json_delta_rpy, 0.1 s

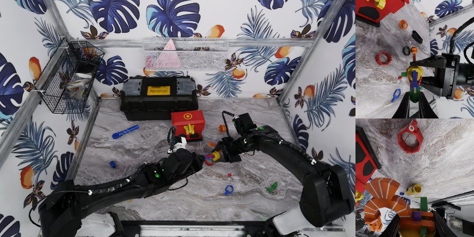R 278 -103 150, 6 61 -79, -93 -25 -26, 41. L 238 -30 202, 59 -64 -48, 0 -60 80, 14. Camera -122 54 900, 63 1 -78, 1 -100 0

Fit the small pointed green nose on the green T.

{"right": {"grip": 0.00}, "left": {"position": {"x": -0.2, "y": 0.3, "z": -1.3}, "rotation": {"roll": 2.4, "pitch": -4.4, "yaw": -3.8}, "grip": 0.00}}
